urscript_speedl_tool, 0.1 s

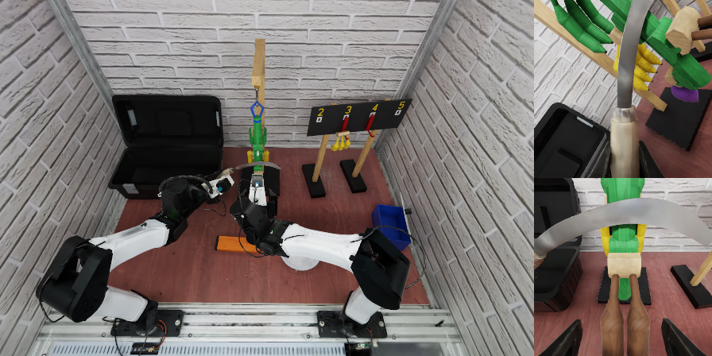R -20 685 477, -1 31 95, 100 0 1, 73. L -138 668 537, 55 11 83, 51 74 -44, 22. Camera 904, 1 79 62, 100 -1 0

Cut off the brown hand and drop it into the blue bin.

speedl(in_tool([0.000, -0.004, 0.000, 0.00, 0.00, 0.00]), a=5) # right
rq_move(55) # right
speedl(in_tool([-0.019, 0.022, 0.002, 0.00, 0.00, 0.00]), a=5) # left
rq_move(255) # left
